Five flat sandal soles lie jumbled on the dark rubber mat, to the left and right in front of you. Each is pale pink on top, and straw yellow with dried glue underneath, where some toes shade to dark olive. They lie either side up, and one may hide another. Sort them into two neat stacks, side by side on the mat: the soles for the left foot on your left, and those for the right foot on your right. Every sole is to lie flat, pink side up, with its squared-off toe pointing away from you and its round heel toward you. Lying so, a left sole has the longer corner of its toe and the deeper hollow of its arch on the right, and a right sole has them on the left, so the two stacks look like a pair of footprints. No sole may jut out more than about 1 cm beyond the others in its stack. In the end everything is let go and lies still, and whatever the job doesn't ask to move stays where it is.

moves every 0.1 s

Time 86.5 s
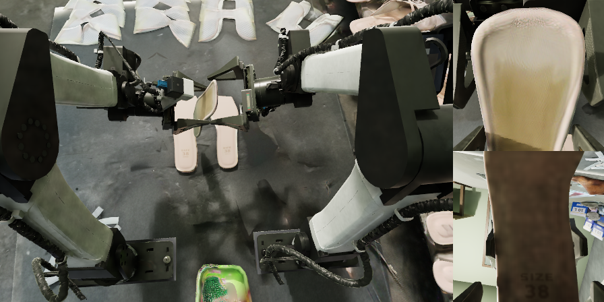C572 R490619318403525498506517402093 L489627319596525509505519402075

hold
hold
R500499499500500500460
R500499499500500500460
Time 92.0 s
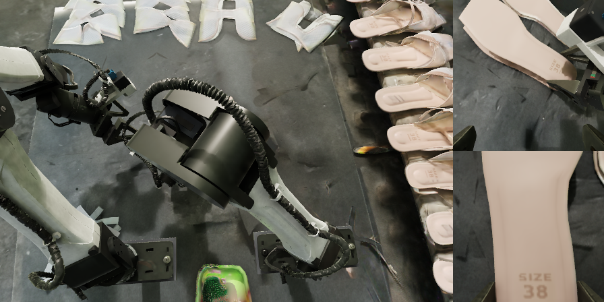C572 R470679309498588548600500504069 L440652318564577506551464421093

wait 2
R501501498
R501501498
R501501498
R501501498
R501501498
R501501498
R501501499 L499499502
R501507497 L499499502
R501513496501500499490 L499499502
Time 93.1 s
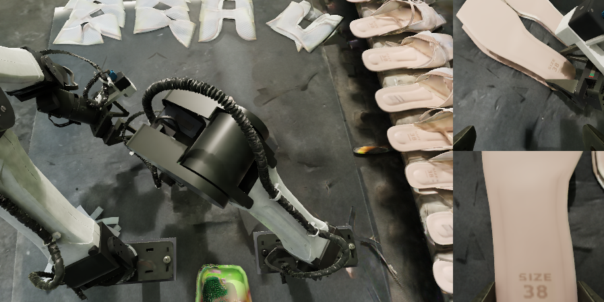C572 R470679309499587548600499504068 L440652318564577506550464422093

R501514496 L499499502
R499511499 L499499502
R496503503502501503490
R495500506503502504490
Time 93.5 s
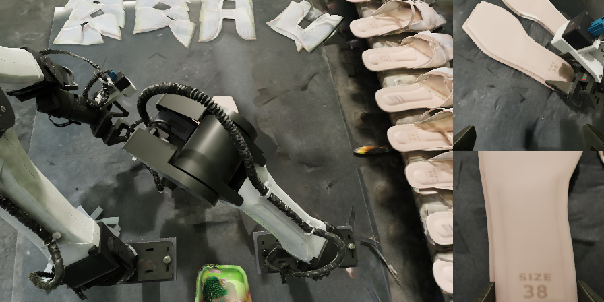C572 R472683307500588547600497505068 L440652318564577506550464422093

R496500505503502503490
R497501505502502503490
R497500504502502503490
R497500504502502503490
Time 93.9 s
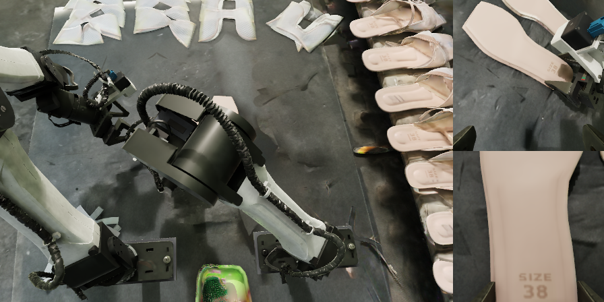C572 R471684307500588548600497505068 L440652318564577506550464422093

R497500504502502503490
R497500504502501502490
R497500504502501502490
R498500504
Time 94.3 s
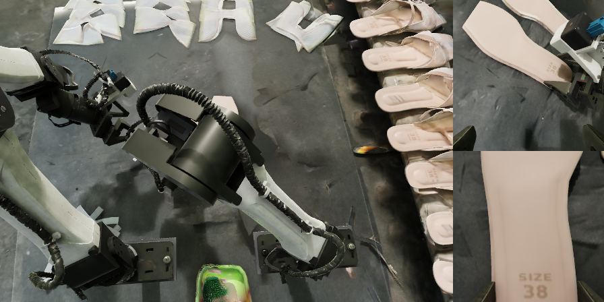C572 R471684307499588548600498505068 L440652318564577506550464422093

R498499503
R499499502
R499499501
hold
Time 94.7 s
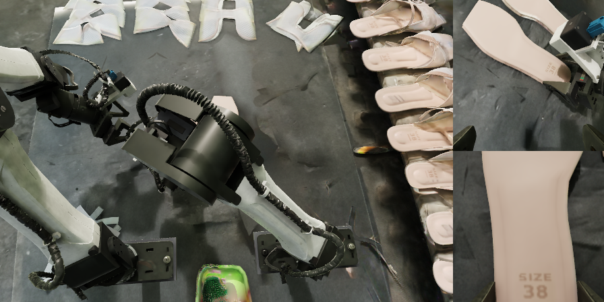C572 R470684308499587549600499504068 L440652318564577506551464422093

hold
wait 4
R500500500500500500526
R501500500500500500526
R500500500500500500518
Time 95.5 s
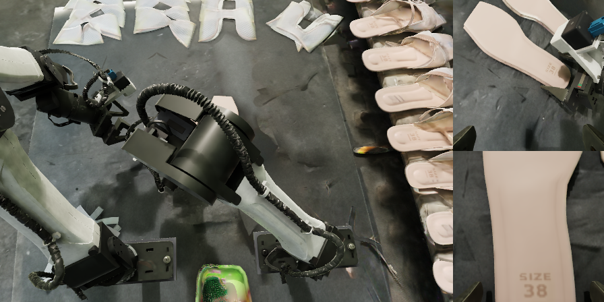C572 R470684308499587550600499504093 L440652318564577506551464421093

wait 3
R501496499
R501491499
R502479499
R503467499499501500500
R515457502496506501500
R528455503494510502500
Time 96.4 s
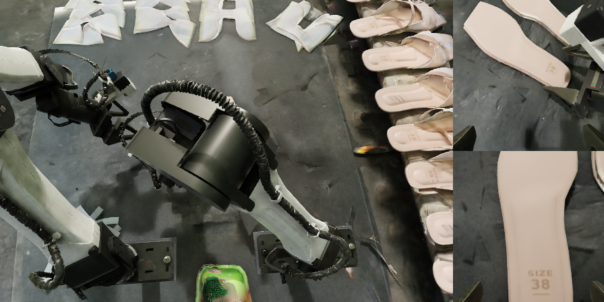C572 R469675310497586551600503502093 L440652318564577506550464421093

R552465505488518503500
R570476504483524503500
R577482501480526504500
R575484498479527506500
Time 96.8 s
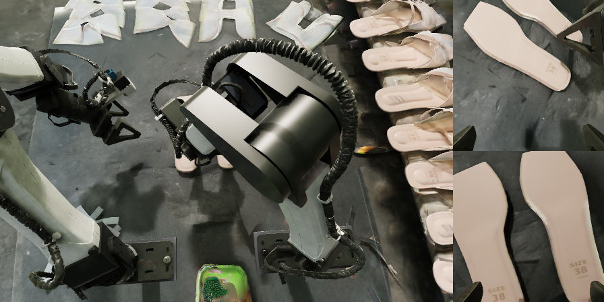C572 R490666318505590543596507474093 L440652318564577506550464421093

R569483495480525508500
R564483494480524509500
R561484491480523509500
R558485490479522509500
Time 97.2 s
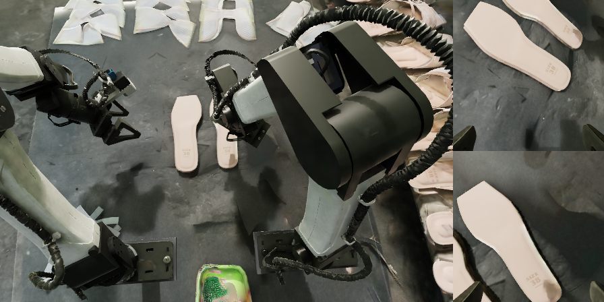C572 R512662322509596528583508445093 L440652318564577506550464421093

R555483492480522510500
R552478497481522511500
R548476499483521511500
R544476497484520511500
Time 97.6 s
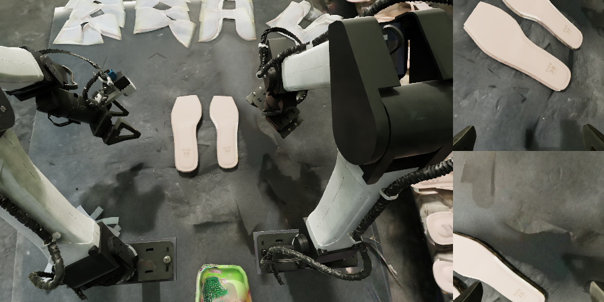C572 R533657327507599513564506423093 L440652318564577506550464421093

R530481491485514510500
R519488484486509509500
R504495479487504508500
R496499478488500507500
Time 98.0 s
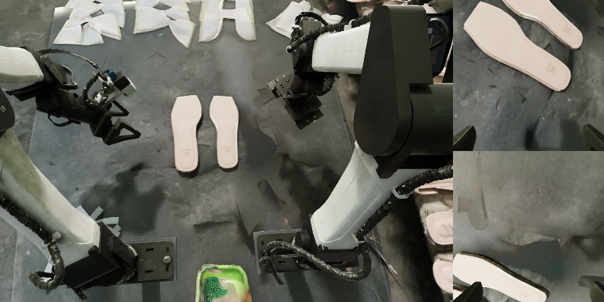C572 R542653329504600508553504415093 L440652318564577506550464421093

R492500481490499506500
R493501484492499505500
R494500485493499505500
R494501485493499505500
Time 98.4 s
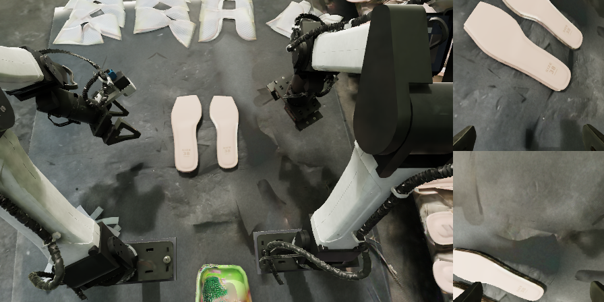C572 R541653327502600504553502415093 L440652318564577506550464421093

R495500487494499504500
R497500491496499502500
R499500495
R500500498
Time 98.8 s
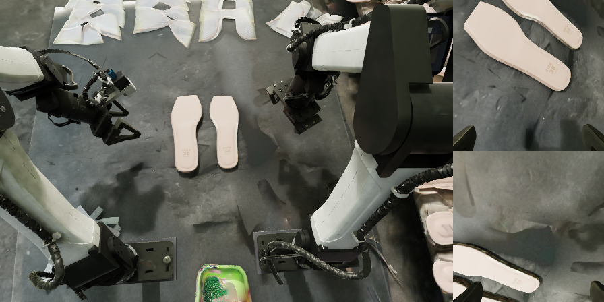C572 R540653324499600500553500415093 L440652318564577506550464421093

hold
hold
hold
hold
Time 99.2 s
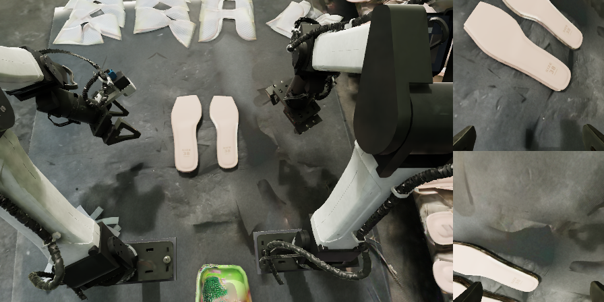C572 R540653324499600500554500416093 L440652318564577506550464421093

hold
hold
hold
hold
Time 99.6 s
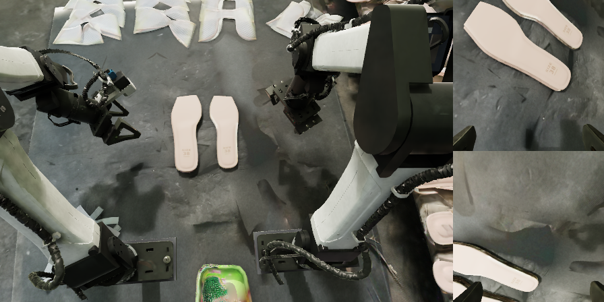C572 R540653324499600500554500416093 L440652318564577506550464421093

hold
hold
hold
hold
